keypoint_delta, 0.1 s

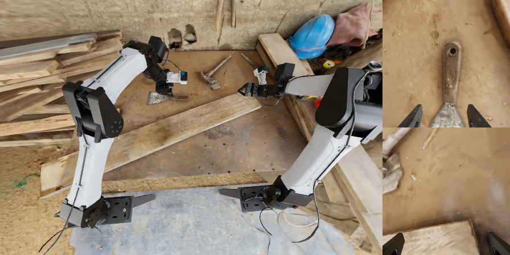R 323 530 483, -41 71 57, 91 35 22, 95. L -88 488 445, 33 92 19, 2 20 -98, 54. Camera 563, 2 90 43, 100 -3 0

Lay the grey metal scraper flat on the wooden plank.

R500500500500500500500500500 L500504500500502495500500504
